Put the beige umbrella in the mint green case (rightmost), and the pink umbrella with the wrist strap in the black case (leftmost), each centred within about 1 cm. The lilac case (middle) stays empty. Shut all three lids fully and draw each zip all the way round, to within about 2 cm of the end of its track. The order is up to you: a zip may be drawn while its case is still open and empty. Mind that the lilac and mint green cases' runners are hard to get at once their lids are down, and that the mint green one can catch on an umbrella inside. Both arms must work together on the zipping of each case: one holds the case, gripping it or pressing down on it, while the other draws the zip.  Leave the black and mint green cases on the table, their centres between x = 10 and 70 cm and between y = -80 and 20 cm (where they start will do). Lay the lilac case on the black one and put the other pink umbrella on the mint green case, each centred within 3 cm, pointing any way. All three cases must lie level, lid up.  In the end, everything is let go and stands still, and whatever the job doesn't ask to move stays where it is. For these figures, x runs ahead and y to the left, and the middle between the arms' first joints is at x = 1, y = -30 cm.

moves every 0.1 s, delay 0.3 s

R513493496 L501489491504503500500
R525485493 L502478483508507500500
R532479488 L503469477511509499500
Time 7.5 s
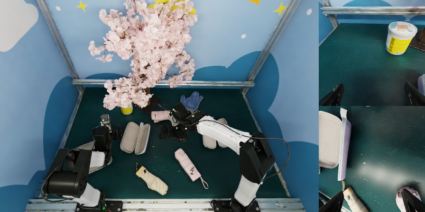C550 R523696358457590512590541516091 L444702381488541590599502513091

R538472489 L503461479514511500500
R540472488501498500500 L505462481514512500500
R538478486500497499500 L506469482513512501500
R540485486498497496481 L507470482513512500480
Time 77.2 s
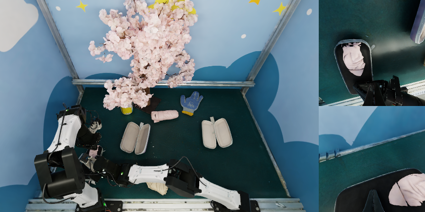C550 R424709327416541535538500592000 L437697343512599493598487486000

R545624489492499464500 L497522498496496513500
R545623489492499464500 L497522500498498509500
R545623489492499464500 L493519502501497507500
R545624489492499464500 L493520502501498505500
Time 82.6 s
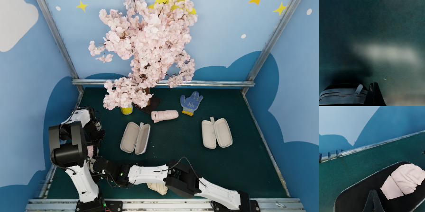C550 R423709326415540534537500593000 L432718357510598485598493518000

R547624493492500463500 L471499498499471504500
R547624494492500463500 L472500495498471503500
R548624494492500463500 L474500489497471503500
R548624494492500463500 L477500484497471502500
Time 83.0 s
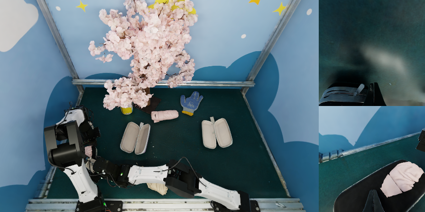C550 R423709326415540533537500593000 L426718358513599489590493543000

R548624494492500463500 L482500479497471501500
R548624494492500463500 L485499474496471501500
R548623494492500463500 L489498468494471500500
R548624494492500463500 L491498464492470499500
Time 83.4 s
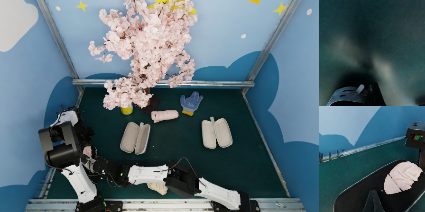C550 R423709326415540533537500593000 L420718358515599493574493566000

R548624495492500463500 L494499462490470498500
R548624496493500463500 L497500460488470497500
R548624496493501463500 L499501456487474496500
R548624496493501463500 L500502451487478495500
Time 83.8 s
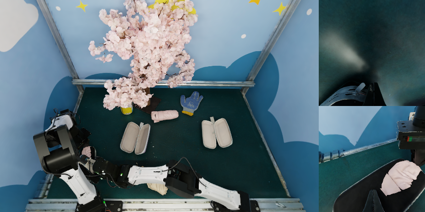C550 R423709325415540533536501593000 L416718357516599504550489586000

R548624497492501463500 L501502444486483494500
R549624499493501463500 L503503438485488493500
R549624498493501463500 L506505435484490492500
R549623499493501463500 L510506433484492491500
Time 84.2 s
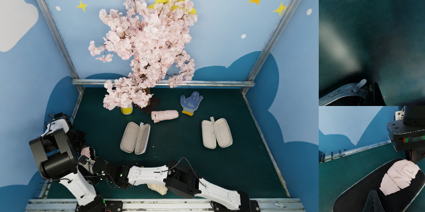C550 R422709324414540532536501593000 L413717354516598510532485594000

R549623501493501463500 L513508429482493490500
R550623502493502463500 L516509426481493489500
R550623504493502463500 L520510424479494488500
R550623506494503463500 L523512430478497488500
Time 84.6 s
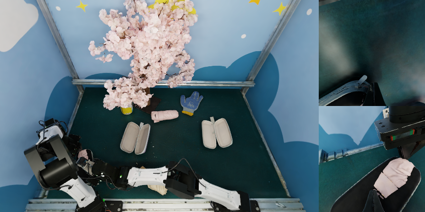C550 R422709322414541531534501594000 L409715349516597518520479596000

R551623508494503463500 L527513428476498487500
R551623509494503463500 L529514433476500487500
R551623509494504463500 L529514428476500485500
R551623510494504463500 L530514432476501486500
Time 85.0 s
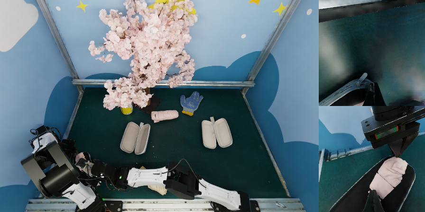C550 R422710321414541529533501594000 L406714344515596524512474596000

R552623511495504463500 L532514435475502486500
R552623512495504464500 L534515431475502485500
R552623512495504464500 L534515432475502485500
R551621512495505464500 L535515433475502484500
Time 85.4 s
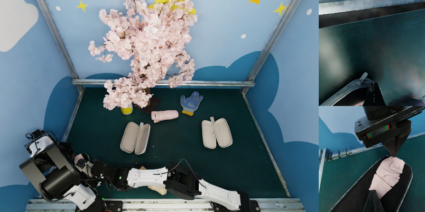C550 R421710320413541529532502595000 L404714341515595527510471595000

R551621513495505464500 L537515438474502485500
R551621513495505464500 L538516440473502485500
R552623513495505463500 L538516440473502484500
R552622513495505463500 L538516440473502484500
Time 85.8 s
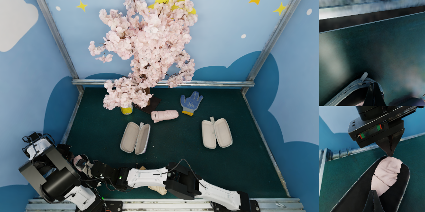C550 R421710320413541528532502595000 L403713339515595529511470595000

R552623513495505463500 L538516433474502483500
R552623513495505463500 L538516433474502483500
R552623514495505463500 L539516434474502483500
R552623514495505463500 L541516438473502484500
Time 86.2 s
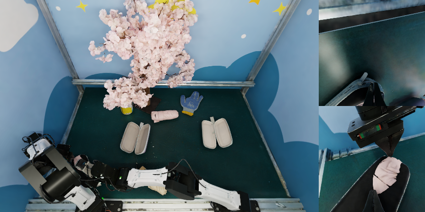C550 R421710320413541528532502595000 L403713339515595529511470595000

R552623514495505463500 L541516439473502484500
R552623514495505463500 L541516439473502484500
R552623514495505463500 L541516439473502484500
R552623514495505463500 L541516439473502484500
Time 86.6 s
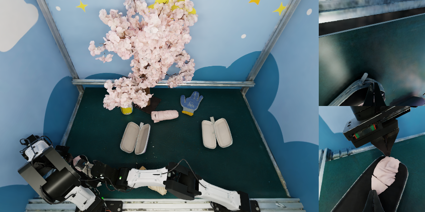C550 R421710320413541528532502595000 L402713337515594530511468594000

R552622514495505463500 L541516439473502483500
R552622514495505463500 L541516440473502483500
R552622514495505463500 L541516440473502483500
R552622514495505463500 L541516440473502483500
R552623514495505463500 L541516440473501483500
R552623514495505463500 L542516440473501483500
R552622514495505463500 L500500500500500500500
R552622514495505463500
R552623514495505463500 L502501498
R552622514495505463500 L502501497
R552622514495505463500 L502501497
R552622514495505463500 L502501497
R552622514495505463500 L502501497
R552622514495505463500 L502501497
R552623514495505463500 L502501497
R526561507498502481500 L502501497
R499500500500500500500 L502501497
R502496500 L497495500
R505491500 L492488503
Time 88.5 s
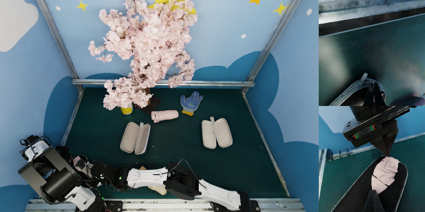C550 R421710320413541528532502595000 L402713337515594530511468594000

R511480502500501497500 L491475503
R515467500 L490463505
R513460500 L491460505502503504514
R508454500 L493462503503506505508
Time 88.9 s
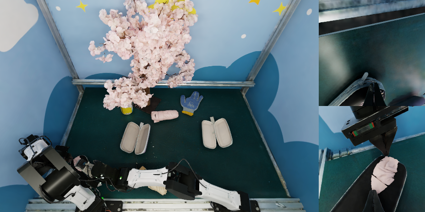C550 R423710319414543528532502595000 L402712336518595526510472596000

R522454502501502505514 L500466497501513508515
R540455504501504506511 L504468494501519510510
R553454506502505507519 L508471491500524512522
R552451510502506510510 L510475489500527512515
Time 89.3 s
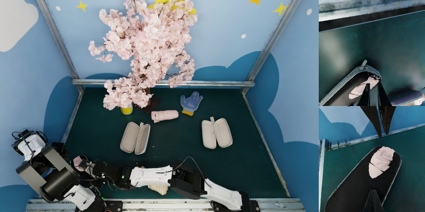C550 R429710318419551528532500595001 L402705335520595522512475596011

R545442514503507514517 L511478488500528512522
R542436515503507517512 L511481488499528512514
R541435519504508518518 L512484488499528512522
R542439520504509517512 L513486487498528512515
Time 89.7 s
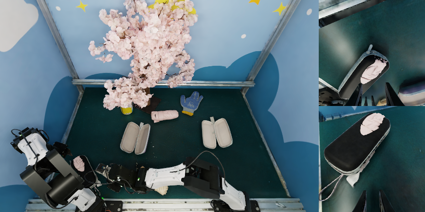C550 R456714315429564528534497594025 L407698329518598512535482592040

R520444518504507517506 L513488486498528511522
R498447516504505518500 L511488486498527511515
R482451514504503518500 L511488486498527511522
R481455513504503517500 L511489487498527511515
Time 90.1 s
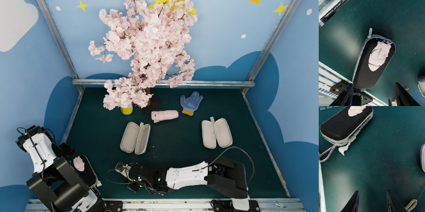C550 R474710316431565532539496592043 L413695324514599504557489582065

R482456513504503516500 L506491493500520509508
R482456513504503516500 L500493499503512506500
R483458512503502516500 L495495504504506505500
R484462510503501514500 L494496507505504504500
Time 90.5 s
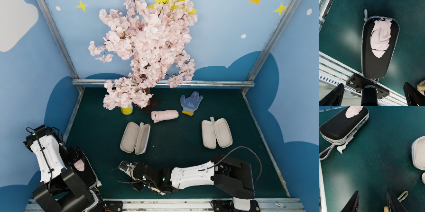C550 R476708316430563534540496591043 L418693318507600494576498565090

R486470506502501511500 L494496508506502504500
R490482502501500507500 L495496509506502504500
R496494499 L495497509506501504500
R500502499 L495498508505501503500
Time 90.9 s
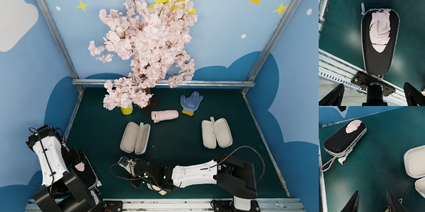C550 R473700319425556537543498590043 L419692317505600492581501559090

R501504498 L497499507504500502500
R501504498 L498500505
R501504498 L499500503
R501504499
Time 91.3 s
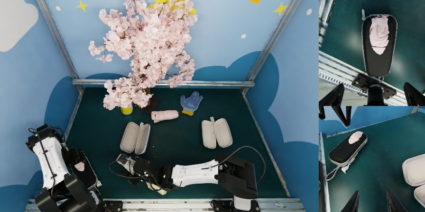C550 R471696320423551537543499590043 L418691318502600495581501558090

R501504499
R501504499
R501504499
R502504499
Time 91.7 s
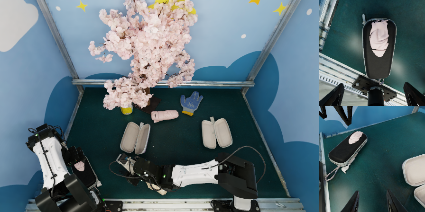C550 R471696320423551537543499590043 L417691319501600497581501558090

R502504499
R501504499
R501504499
R501504499
R501503499
R501503500
R501503500
R501502500
R501502500
R501502500 L504514502
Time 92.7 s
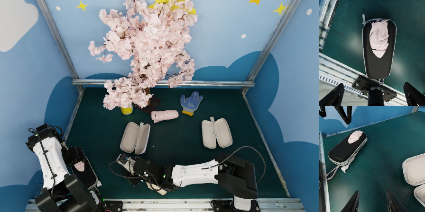C550 R471697320423552537543499590043 L418691319501600497581501558090

R501502500 L507529504
L507534506
R501502500 L503534511
L499532514504499503500
L498525513504499503500
L496522511503499502500
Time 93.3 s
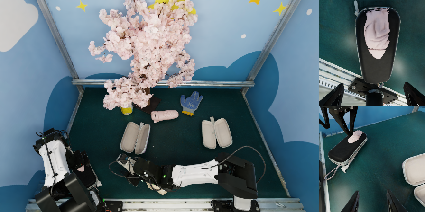C550 R471697320423552537543499590043 L421700317504600494582501558090

L495520511503499502500
L495515509
L496510507
L496503507
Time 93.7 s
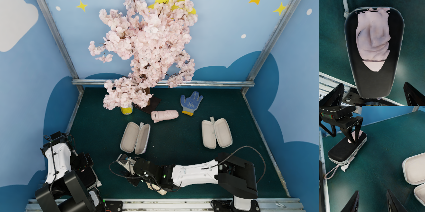C550 R471697320423552537543499590043 L422708319502600496582501558090

L498507505
L499512503
L499515503
L499515503
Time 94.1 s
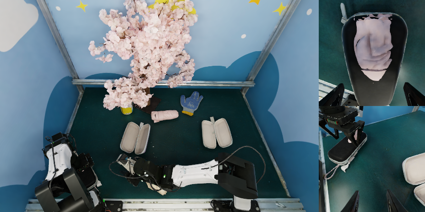C550 R471697320423552537543499590043 L421711320501600497581501558090

L498513505
L498512505
L498511505
L498511504
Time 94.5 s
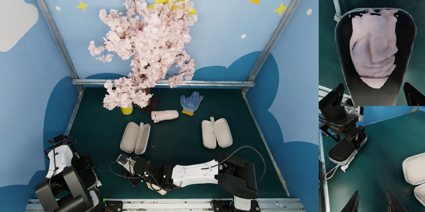C550 R471697320423552537543499590043 L421714319502600496581501558090

L498509504
L498506504
L498504504
L499503503
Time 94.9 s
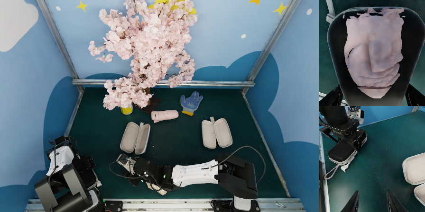C550 R471697320423552537543499590043 L421717320502600497581501558090

L499503502
L500503502
L500503501
hold
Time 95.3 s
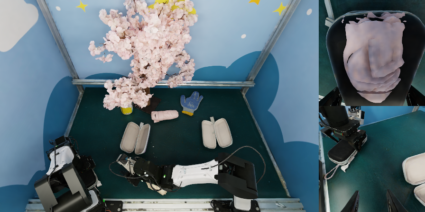C550 R471697320423552537543499590043 L421718320501600498581500558090

hold
hold
L500500500500500500495
L500500500500500500495
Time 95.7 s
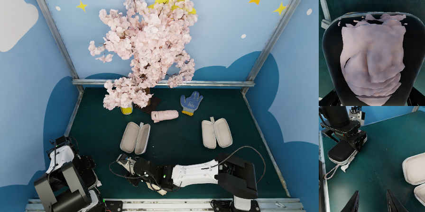C550 R471697320423552537543499590043 L421719320501600497581500558090

L500500500500500500492
L500500500500500500492
L499500500499500500492
L499500499499500501495
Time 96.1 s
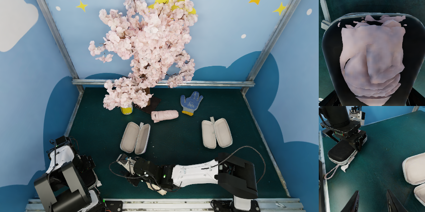C550 R471697320423552537543499590043 L421719321502600498581500558085

L499500499499500501495
L500500499499500500506
hold
hold
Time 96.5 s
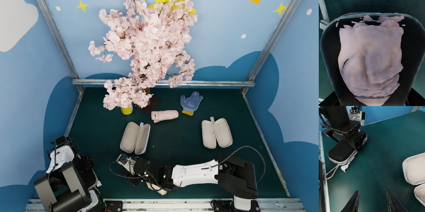C550 R471697320423552537543499590043 L421719321502600498581500558084

hold
L503496505500505500500
L506492509500509500500
L510492515500517500500
L511492519500522500500
L510492521501525500500
L509493523502526500500
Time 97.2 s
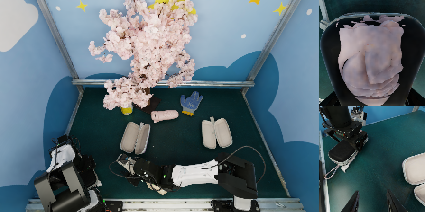C550 R471697320423552537543499590043 L423718322501600496585501553084

L509493523502527500500
L509493524503528500500
L510493525503529500500
L509493525504528500500
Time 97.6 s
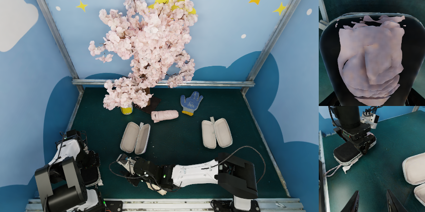C550 R471697320423552537543499590043 L427718327501600495594501534084

L506492521504521500500
L504492520504518500500
L504492519504517500500
L504493520504517500500
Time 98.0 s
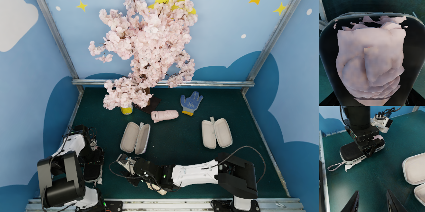C550 R471697320423552537543499590043 L431719332501600494600500508084

L504493518504515500500
L502495517504512500500
L502497516504510500500
L502499515504509500500
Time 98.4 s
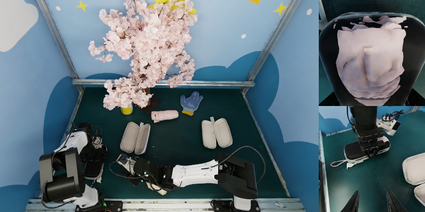C550 R471697320423552537543499590043 L433719335500600493600499493084

L502500515504508500500
L502500513504507499500
L502500512504505499500
L502500512504505499500
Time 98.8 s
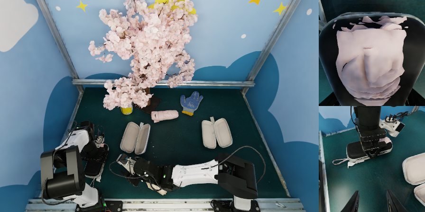C550 R471697320423552537543499590043 L433719336499600493599500485084

L502500512504505499500
L502500512504505499500
L502500512504504498500
L502500512504504498500
L502500512504504498500
L502500512505504498514
L502500512505504498508
L502499511504504498506
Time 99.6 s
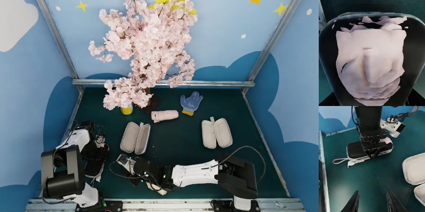C550 R471697320423552537543499590043 L433719337499600492599500484084

L501498506502503499500
L500497503
L500497502
L500498500
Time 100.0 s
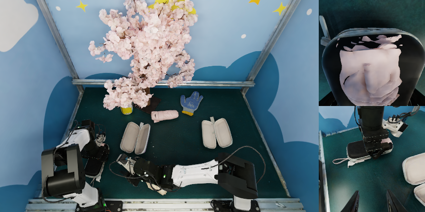C550 R471697320423552537543499590043 L434719339500600496598500481090

hold
hold
hold
hold
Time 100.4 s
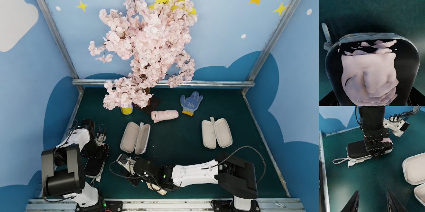C550 R471697320423552537543499590043 L434719340500600497598499480090

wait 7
L499484501
L499469501
L499458501
L498456503501499496495
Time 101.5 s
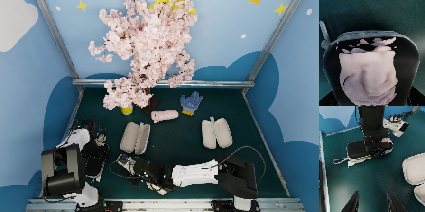C550 R471697320423552537543499590043 L434719340500600496598499480090

L498459502499500491495
L498463503498500487492
L498464504498500485492
L500467505497501483492
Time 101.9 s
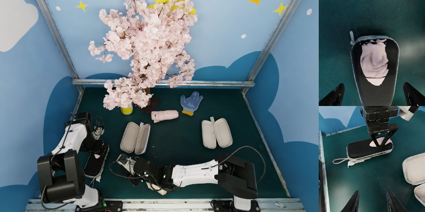C550 R471697320423552537543499590043 L433705344500600501598500480087

L501469505497502482492
R486503505 L503481501497502485492
R472505511 L506493495496502489492
R460506516 L507503492496502492492
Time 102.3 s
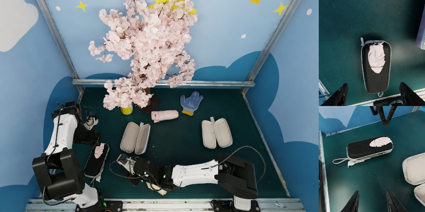C550 R471697320423552537543499590043 L430692349511599505598490481076

R470502514 L505505494497502495492
R472501515 L502505497498501496492
R469502515 L501505498498501497492
R460504518 L501505499498500497492
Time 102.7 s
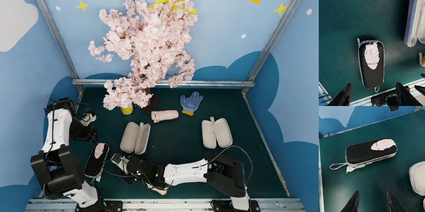C550 R463700323423552537543499590043 L431687349519598503596482480064

R472505513 L500504499499500498492
R474507513 L500502499500500499492
R471507514 L500501499500500500492
R463506517 L501501499500500500492
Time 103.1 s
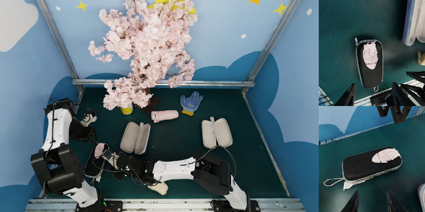C550 R452701327422551538544500590043 L431688349521598502596479480053

R475506513 L500501499499500500492
R483511510500499497500 L500501499500500500492
R486513509500499497500 L500500500500500500492
R487510508 L500500500500500500492
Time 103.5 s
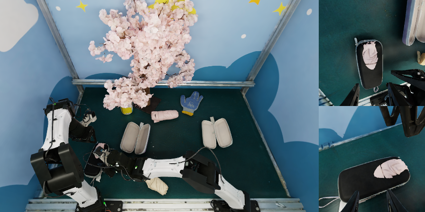C550 R442703331422550538544500590043 L431688349522597502596479480041

R491513507 L500500501500500500492
R494513505 L500500500500500500492
R493511505 L500499501500500500492
R494508504 L500500501500500500492
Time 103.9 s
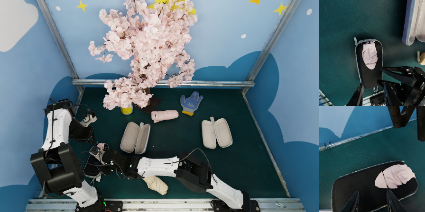C550 R437707333423551537543500590043 L431688348522597501596478480029

R496507505 L500500501500500500492
R496510505 L500499500500500500492
R496513505 L500500500500500500493
R496515505 L500500500500500500495
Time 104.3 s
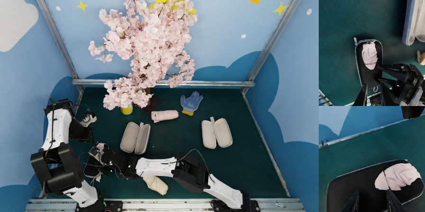C550 R436709334423552537543500590043 L431688348522597501596478480017

R498517504 L500499501500500500495
R500516504500500497500 L500500500500500500495
R502516503500500496500
R503516503500500496500
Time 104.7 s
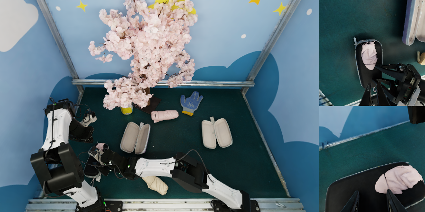C550 R434709334421549537543500590043 L431688348522597501596478480003

R503516503500500496500
R503516503500500496500
R503516503499500495500
R504516502499500495500
